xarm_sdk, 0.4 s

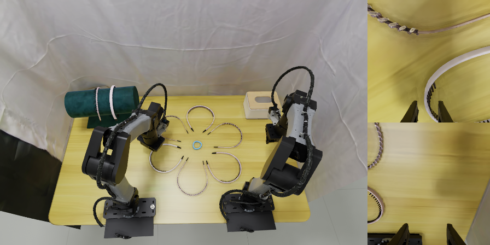R 209 -349 122, -2 0 -100, 0 -100 0, 45. L 244 145 29, -2 1 -100, -57 -82 0, 25. Camera -161 26 925, 51 -2 -86, -5 -100 0
right.set_servo_cartesian([208.7, -349.3, 121.6, 180.0, 1.0, 0.3])
right.set_gripper_position(406)
left.set_servo_cartesian([244.4, 144.6, 28.6, 179.8, 1.0, -34.8])
left.set_gripper_position(231)

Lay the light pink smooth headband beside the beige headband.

right.set_servo_cartesian([208.6, -349.4, 121.6, 180.0, 1.0, 0.3])
right.set_gripper_position(397)
left.set_servo_cartesian([233.5, 167.3, 75.2, 180.2, 0.5, -26.4])
left.set_gripper_position(250)
